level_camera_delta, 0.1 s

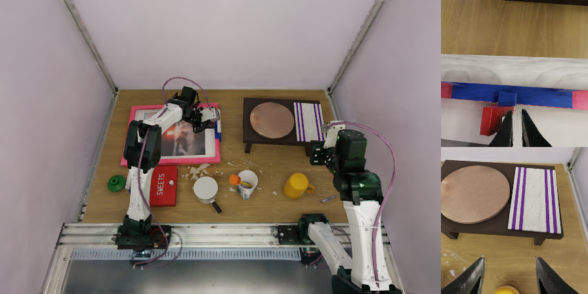R 318 655 402, 1 58 81, 100 -1 0, 34. L -42 886 636, 62 76 16, 14 10 -99, 0. Camera 950, 0 86 51, 100 0 0

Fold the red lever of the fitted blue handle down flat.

R500500500500500500501 L495491520500499500500
